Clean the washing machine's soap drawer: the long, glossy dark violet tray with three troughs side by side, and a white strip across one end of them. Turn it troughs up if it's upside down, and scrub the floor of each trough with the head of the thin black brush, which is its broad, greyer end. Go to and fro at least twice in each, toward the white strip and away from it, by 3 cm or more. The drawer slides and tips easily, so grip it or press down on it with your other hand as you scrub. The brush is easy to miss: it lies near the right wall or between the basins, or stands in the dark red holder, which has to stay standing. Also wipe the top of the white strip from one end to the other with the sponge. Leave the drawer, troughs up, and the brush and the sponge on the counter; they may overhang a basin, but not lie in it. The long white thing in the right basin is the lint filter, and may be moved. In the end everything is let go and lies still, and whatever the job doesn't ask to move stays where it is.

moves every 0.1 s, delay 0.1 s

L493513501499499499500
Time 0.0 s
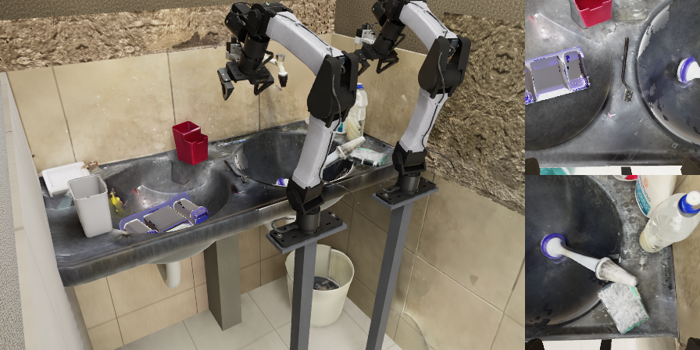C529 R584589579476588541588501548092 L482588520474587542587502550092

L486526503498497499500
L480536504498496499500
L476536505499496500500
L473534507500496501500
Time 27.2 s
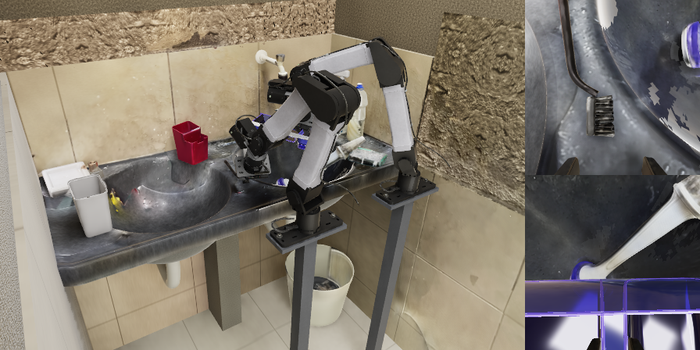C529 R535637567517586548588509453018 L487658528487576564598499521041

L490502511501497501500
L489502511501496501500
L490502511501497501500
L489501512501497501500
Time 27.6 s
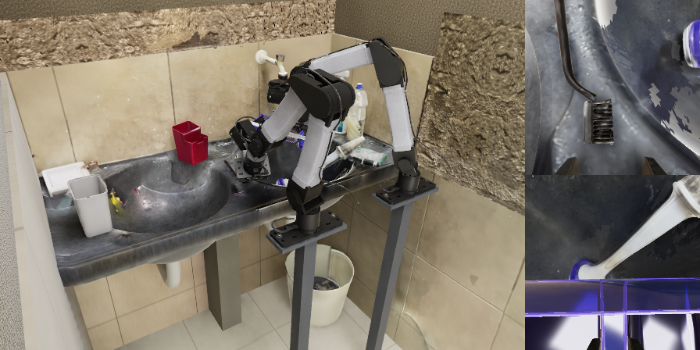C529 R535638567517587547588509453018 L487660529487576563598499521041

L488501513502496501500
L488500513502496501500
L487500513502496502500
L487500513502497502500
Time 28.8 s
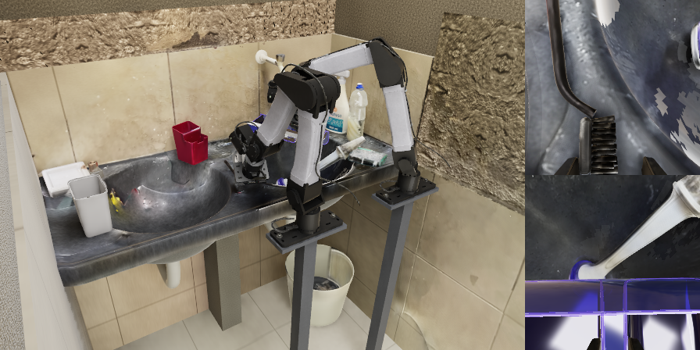C529 R535638567517587547588509453018 L486665533487576564598499521041

L492507507501497501500
L493509505500497500500
L495509503499497499500
L500500500500500500500
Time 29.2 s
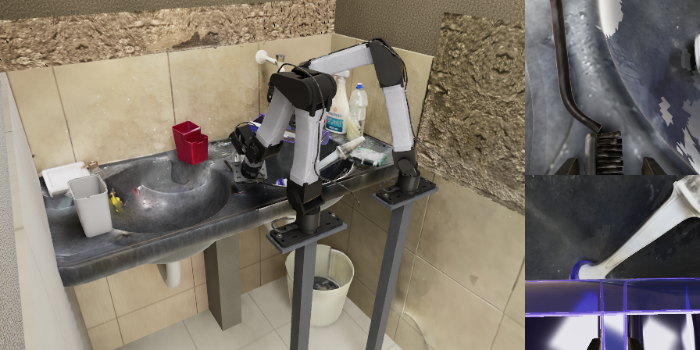C529 R535638567517587547588509453018 L484665535485574566598501521041

L500500500
hold
hold
L500500500500500500460
L500500500500500500460
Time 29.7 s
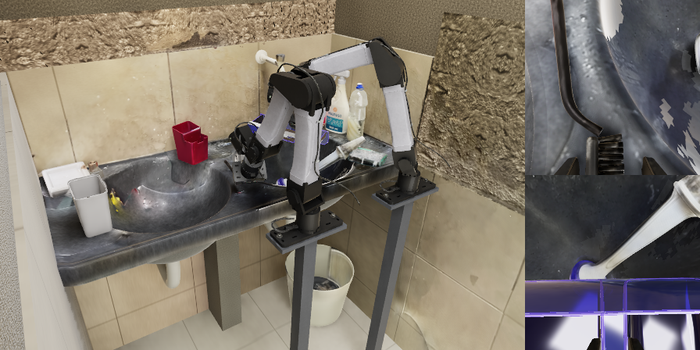C529 R535638567516587547588509453018 L484665535485574566598501521022

L500501500500500500479
L500500500500500500479
L500500500500500500479
L500486497
L500472494
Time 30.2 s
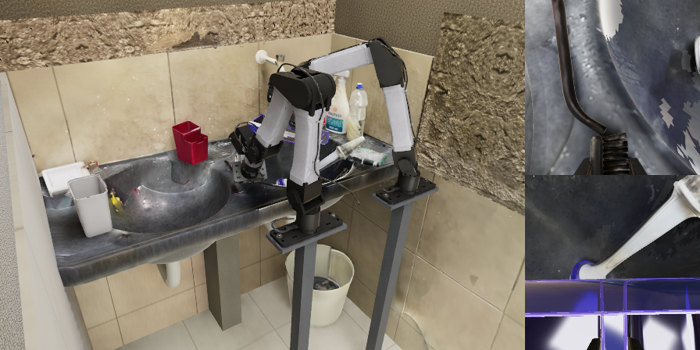C529 R535637567516587547588509453018 L485665535486574566598500521022

L500460492
L499455493
L495459487499500499490
L491464480497499499490
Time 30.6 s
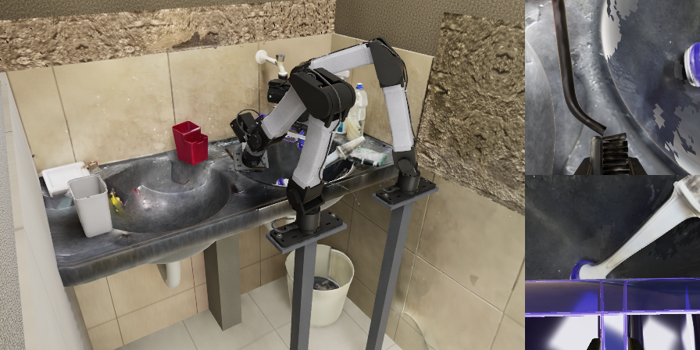C529 R535637567516587547588509453018 L485650534483572568598504520022

L492475481497499498490
L490476479497500500490
L486475477497501501490
L480469474498501503490
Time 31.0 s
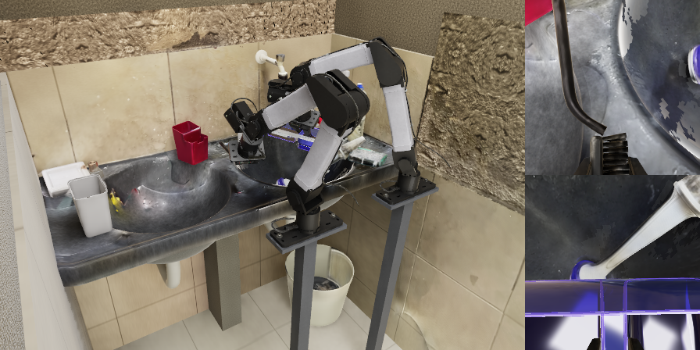C529 R535637567516587547588509453018 L481643526481574564597505524022

L486475484500502503490
R492501488501496498490 L486478484500503503490
R484502476501493497490 L483480481500503503490
R478503466502490496490 L474475477500501504490
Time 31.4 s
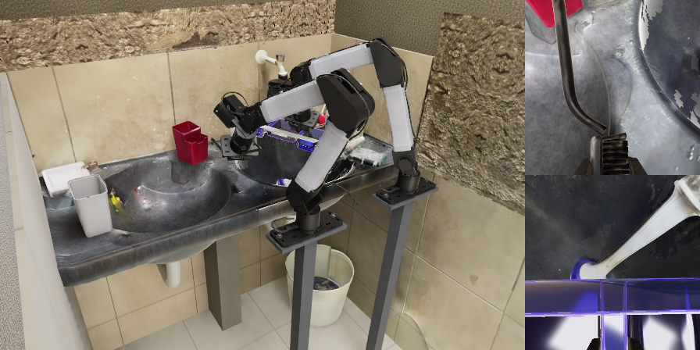C529 R533637564514587548589510456018 L475636520477574563597509525022

R476503464503489494490 L468476479501501506490
R477504467504490492490 L468482480500503506490
R479506471504491491490 L467489480499503504490
R481509472505491489490 L465492480499503505490
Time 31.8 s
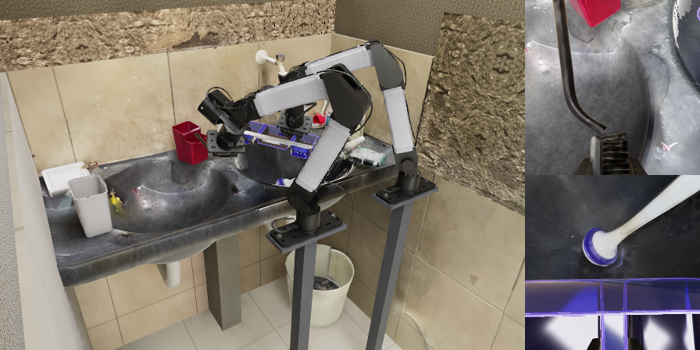C529 R523637550507586551595511469018 L463630511470573561595516527022

R483510471505491489490 L463491482500503506490
R482509471505491489490 L461492482501503506490
R490508482505494490490 L472493489501503504490
R492513486505495490490 L471493488501502505490
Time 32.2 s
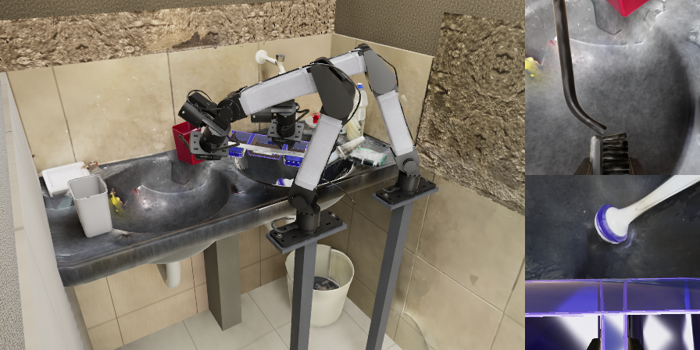C529 R515638538504585553598508480018 L452629505465573559594522528022

R493518486506495490490 L468492487501502506490
R488523481506493489490 L459491481501501506490
R492520486505494491490 L468493486502501505490
R496521493505496492490 L470493488502502505490
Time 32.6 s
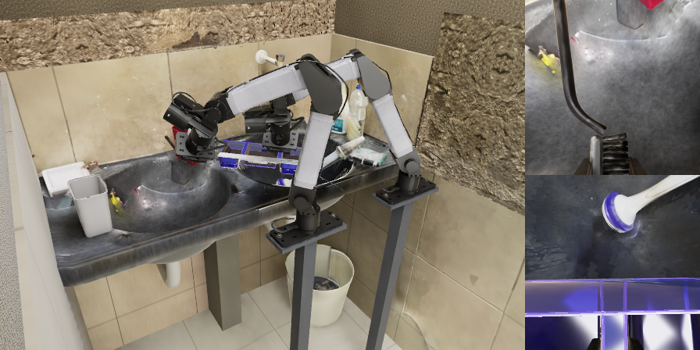C529 R511643531504584554599504487018 L443628499461572558592527528022

R501521502505499493490 L471493489502502506490
R501525505505500494490 L466492487502501506490
R501528505504500494490 L468493487502501506490
R502528505504500494490 L472493490502501506490
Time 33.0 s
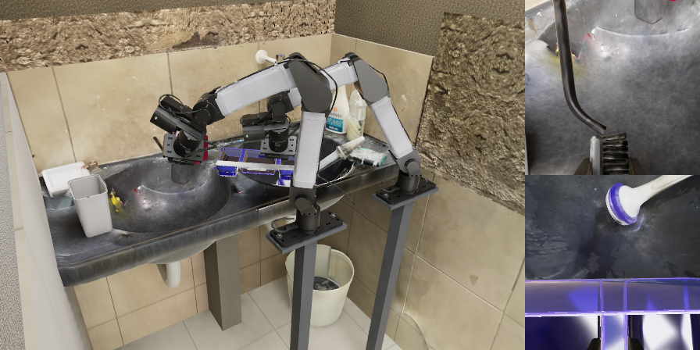C529 R511646530504584555599503489018 L436627495459571557591530528022

R502528506504500494490 L480493494503501505490
R502527506504500494490 L485494497503501504490
R502527506504500494490 L488495499503501503490
R503526506504500494490 L489495499503501502490
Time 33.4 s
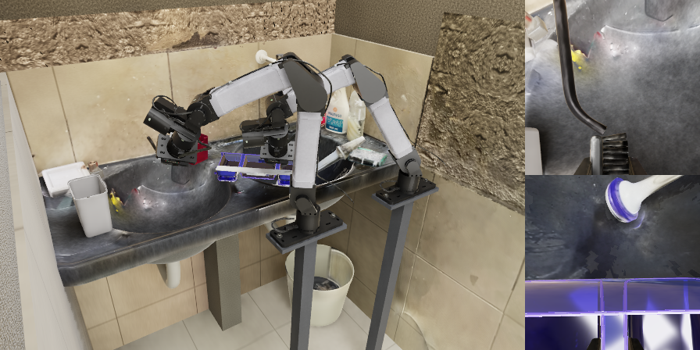C529 R510649530504584555599503489018 L433627494458570557591532527022

R503525506504500494490 L489496499503501502490
R504524506504500494490 L489496499503501502490
R504524506504500494490 L492497499
R505521506504500494490 L495498500
